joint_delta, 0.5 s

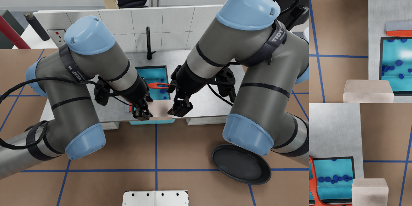R joints 36 -51 116 -96 120 -198, 385 -53 290, 0 34 -94, -100 1 0, 80. L joints -33 -132 -109 -91 -119 194, 385 15 246, 0 -34 -94, 100 -1 0, 58. Camera 154 -2 700, 49 0 -87, -2 -100 -1

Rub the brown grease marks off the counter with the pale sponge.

R474494451562478515501 L500501499500500500460
